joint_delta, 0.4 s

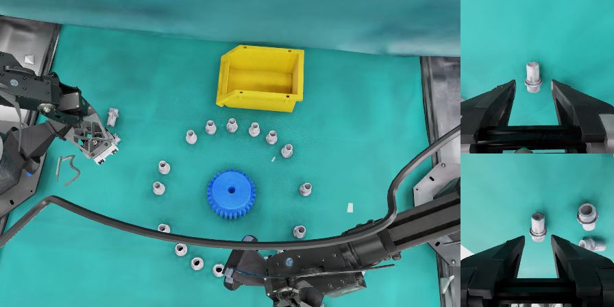R joints 22 22 12 17 73 36, -195 -172 48, -14 -38 -92, 94 -34 0, 28. L joints 18 -15 58 4 41 150, 76 265 49, 7 -7 -99, 70 71 0, 38. Camera -214 -18 801, 36 2 -93, 10 -100 1

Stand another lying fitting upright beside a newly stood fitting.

R504519521505460490499 L501552516505432496499
